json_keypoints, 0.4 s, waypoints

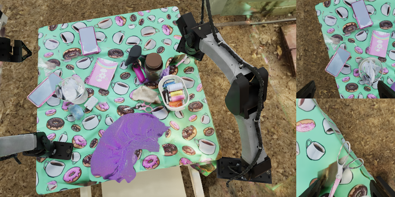R 483 -160 58, 36 -10 -93, -33 -94 -3, 75. L 278 442 289, 44 -1 -90, 0 -100 2, 93. Camera -17 -24 810, 33 4 -94, 10 -99 -1
{"right": {"points": [440.6, -148.9, 169.8, 499.2, -115.8, 59.7, 467.7, -205.0, 56.8]}, "left": {"points": [224.6, 443.4, 396.4, 277.9, 385.1, 289.8, 277.4, 498.3, 287.8]}}

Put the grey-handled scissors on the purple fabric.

{"right": {"points": [439.0, -149.1, 164.4, 496.0, -120.8, 52.2, 463.3, -209.4, 53.0]}}
